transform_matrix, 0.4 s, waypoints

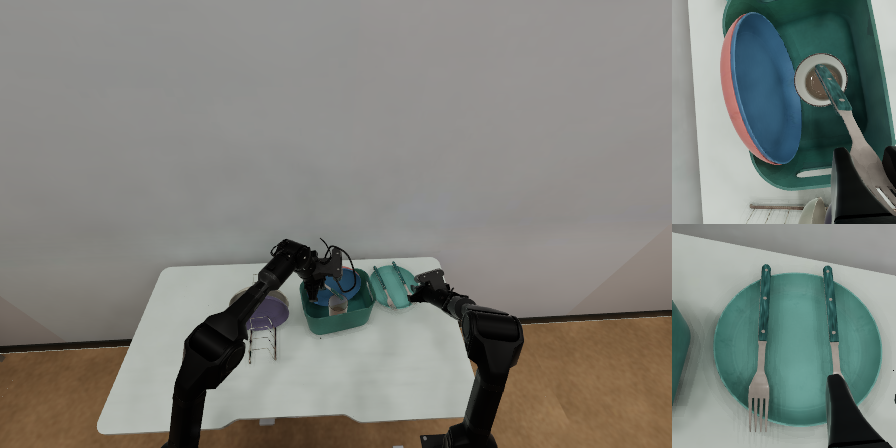R 480 -329 146, 72 18 -67, 27 -96 3, 30. L 419 4 281, 21 -31 -93, -97 1 -23, 22. Camera -90 2 1056, 70 -5 -72, -5 -100 2
right matrix: 0.642 0.268 0.718 0.480 0.204 -0.963 0.177 -0.329 0.739 0.032 -0.673 0.146; gripper: 0.030
left matrix: -0.080 -0.974 0.213 0.419 -0.950 0.011 -0.311 0.004 0.301 -0.227 -0.926 0.281; gripper: 0.022

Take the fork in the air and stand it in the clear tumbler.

right matrix: 0.675 0.231 0.701 0.477 0.199 -0.971 0.129 -0.343 0.711 0.052 -0.701 0.138
left matrix: -0.075 -0.972 0.223 0.421 -0.953 0.004 -0.302 0.007 0.293 -0.235 -0.927 0.284; gripper: 0.000
